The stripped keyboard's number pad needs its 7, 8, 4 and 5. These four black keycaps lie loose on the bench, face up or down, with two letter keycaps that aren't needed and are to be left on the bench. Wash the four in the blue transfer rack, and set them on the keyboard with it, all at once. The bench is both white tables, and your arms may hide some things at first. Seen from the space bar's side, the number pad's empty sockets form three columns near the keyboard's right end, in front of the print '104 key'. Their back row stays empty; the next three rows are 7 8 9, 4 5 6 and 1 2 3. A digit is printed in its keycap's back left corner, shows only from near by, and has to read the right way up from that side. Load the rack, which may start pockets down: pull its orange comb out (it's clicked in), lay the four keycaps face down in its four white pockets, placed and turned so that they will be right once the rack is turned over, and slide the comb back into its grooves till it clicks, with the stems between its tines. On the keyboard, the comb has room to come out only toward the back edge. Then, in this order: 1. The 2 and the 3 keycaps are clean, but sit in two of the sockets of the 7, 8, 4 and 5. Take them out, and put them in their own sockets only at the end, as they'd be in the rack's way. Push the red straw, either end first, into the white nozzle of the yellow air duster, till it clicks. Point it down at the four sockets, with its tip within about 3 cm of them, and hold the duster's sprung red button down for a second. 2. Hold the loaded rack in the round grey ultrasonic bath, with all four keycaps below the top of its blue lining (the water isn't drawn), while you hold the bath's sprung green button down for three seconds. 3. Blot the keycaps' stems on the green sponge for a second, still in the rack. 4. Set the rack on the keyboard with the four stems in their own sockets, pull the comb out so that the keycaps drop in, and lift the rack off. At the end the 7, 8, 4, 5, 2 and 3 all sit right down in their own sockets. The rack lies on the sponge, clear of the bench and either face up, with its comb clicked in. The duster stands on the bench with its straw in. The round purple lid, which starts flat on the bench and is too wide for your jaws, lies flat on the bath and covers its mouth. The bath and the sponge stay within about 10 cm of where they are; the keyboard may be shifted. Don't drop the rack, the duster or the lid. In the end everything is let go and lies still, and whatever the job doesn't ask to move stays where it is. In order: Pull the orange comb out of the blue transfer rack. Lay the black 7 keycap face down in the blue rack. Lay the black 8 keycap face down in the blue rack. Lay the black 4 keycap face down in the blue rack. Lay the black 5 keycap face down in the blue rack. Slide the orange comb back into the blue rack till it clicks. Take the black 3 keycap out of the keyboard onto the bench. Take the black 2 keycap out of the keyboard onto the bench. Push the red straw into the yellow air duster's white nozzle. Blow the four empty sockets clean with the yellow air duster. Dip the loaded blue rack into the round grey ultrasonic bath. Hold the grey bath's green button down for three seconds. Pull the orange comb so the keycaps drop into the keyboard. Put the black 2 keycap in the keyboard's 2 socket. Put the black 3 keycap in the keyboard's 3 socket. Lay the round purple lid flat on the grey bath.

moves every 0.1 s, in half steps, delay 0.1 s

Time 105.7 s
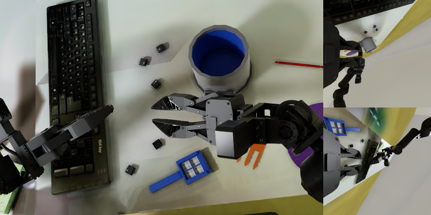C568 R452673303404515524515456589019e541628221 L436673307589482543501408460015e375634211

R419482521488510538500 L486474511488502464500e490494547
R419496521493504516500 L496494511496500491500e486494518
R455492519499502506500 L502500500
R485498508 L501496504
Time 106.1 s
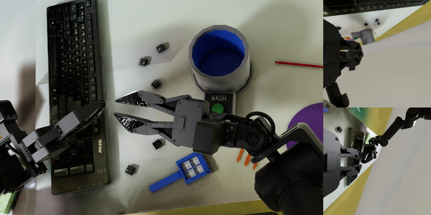C568 R439671306403504526523462590019e530633224 L435671308587476543492407464015e374634216

R503502505 L501494504
R503500505 L501494504
R503500505 L501494504
R503500505 L501494504
R503500503 L500494502
R503500503 L500494502
R503500503 L500496502
R503500503
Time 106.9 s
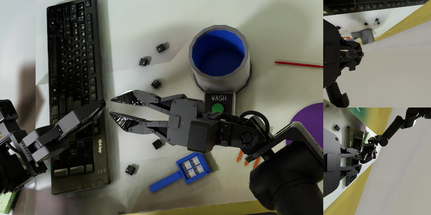C568 R440672306404504526523462590019e529633225 L435671308587475543492407464015e374634216

R503500503
R503500503
R503500503
R503500503
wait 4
R486500503
R471500509498502500500
R471498507
R480496501
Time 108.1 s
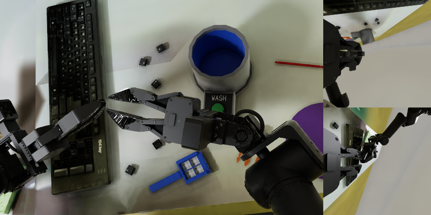C568 R436672308404504527524463590019e528633225 L435671309587475543492407464015e374634216

R492498500
R494498499e506498509
R496498499500500500495e508498508
R497500497502498500495
